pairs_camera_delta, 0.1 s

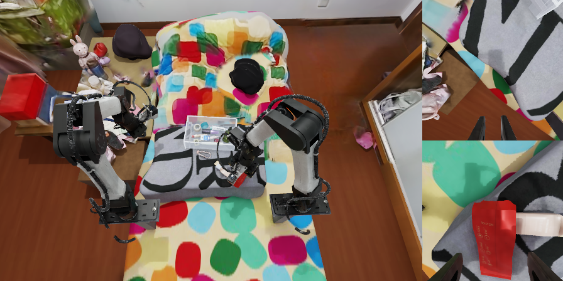R 132 142 984, -11 63 77, -79 -52 31, 68. L -297 -30 956, 16 37 92, 67 64 -37, 16. Camera 996, 0 -48 -88

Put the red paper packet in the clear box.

R: position x=+0 y=+4 z=+7 rotation rx=+0.5 ry=-0.7 rz=-0.3 grip=+1 | L: rotation rx=-0.1 ry=-0.1 rz=+0.0 grip=+1
